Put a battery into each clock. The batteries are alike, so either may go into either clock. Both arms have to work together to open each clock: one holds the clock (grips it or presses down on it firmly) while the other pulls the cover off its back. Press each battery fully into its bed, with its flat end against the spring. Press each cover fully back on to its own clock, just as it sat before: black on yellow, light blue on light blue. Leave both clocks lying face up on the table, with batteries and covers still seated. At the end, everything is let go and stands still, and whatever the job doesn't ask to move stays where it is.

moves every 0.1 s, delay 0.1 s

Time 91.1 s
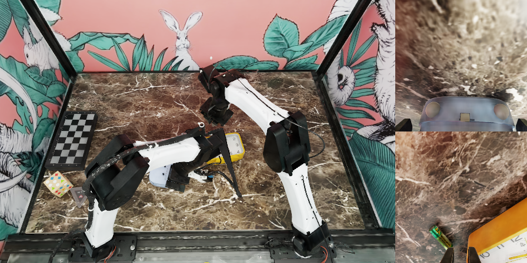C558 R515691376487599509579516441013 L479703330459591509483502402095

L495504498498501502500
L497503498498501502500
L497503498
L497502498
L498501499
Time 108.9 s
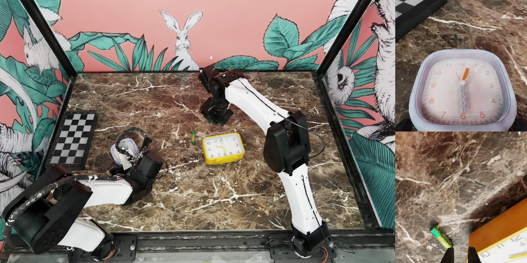C558 R515690376487599509579516441013 L440702345457553573586501550095

L500497502
L500498502
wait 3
R500494503507496498510 L499498496
R500488506513492497510 L498498491500501501500
R505479495520485494533 L498491485
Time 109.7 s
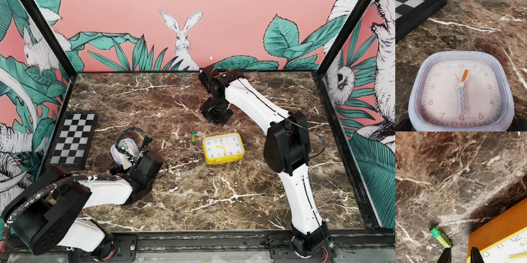C558 R515690375487599510580516442020 L440701345457552574586500550095

R508470486525479492528 L497486479498501503500
R512471477527476490534 L496483479496499504500
R512474476529474490521 L496481481494497506500
R513485476530475489527 L500484490495497504500
R514493475530475487517 L503487495497498501500
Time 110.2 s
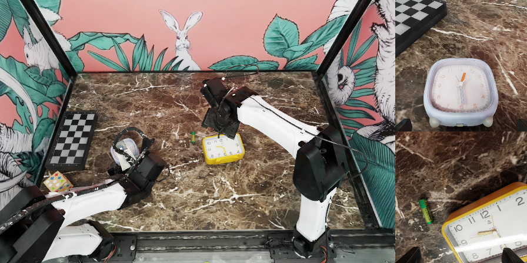C558 R520681362490594532593520470074 L442692342459551575587498549095

R514501473530476487518 L499496494497499501500
R513504471530477488510 L498500494
R513514470528479489505 L498502495
R512520471526481490500 L499502497
R509524477519486492500 L500501498
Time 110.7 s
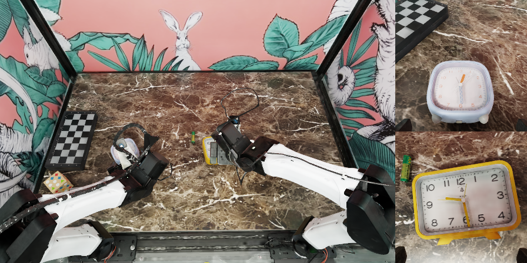C558 R528686342489583554599508507096 L443689341457552574586499550095

R508524482512490494500 L500501498
R502512496508495497500
R500503503506499499500
R498498507505500500500
R499499506504500500500
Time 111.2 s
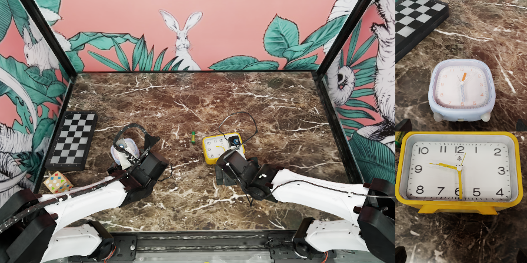C558 R531693335488579561598500519096 L443690341457553573586500550095

R499500504503500500500
R500500504
R501501503
R501503501
R502503500
